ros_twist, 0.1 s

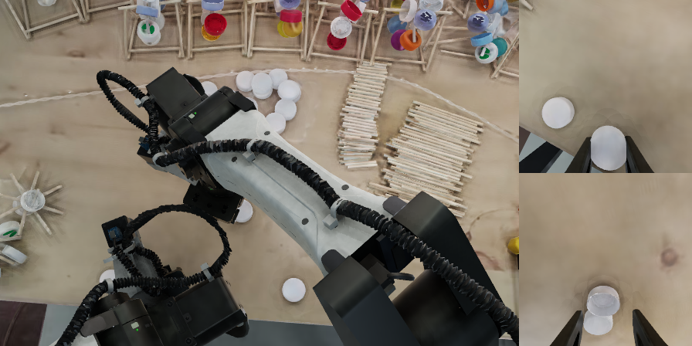R 290 51 30, 2 3 -100, 95 -32 2, 45. L 160 140 32, 43 24 -87, 44 -90 -2, 28. Camera 107 -9 699, 31 2 -95, 7 -100 0

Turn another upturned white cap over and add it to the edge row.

right_twist: {linear: {x: -0.002, y: 0.003, z: -0.039}, angular: {x: -0.07, y: 0.04, z: -0.01}}
right_gripper: {position: 0.045}
left_twist: {linear: {x: 0.000, y: -0.004, z: -0.031}, angular: {x: 0.00, y: 0.00, z: 0.00}}
left_gripper: {position: 0.023}
